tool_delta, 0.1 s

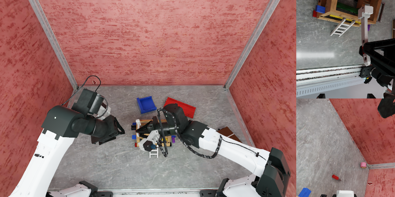R -32 619 318, -90 42 9, -33 -81 48, 14. L -110 557 279, 50 84 21, 82 -54 21, 42. Camera 885, 1 77 64, 100 -1 0

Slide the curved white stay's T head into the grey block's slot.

R489511498509498530486 L471485512478479502501
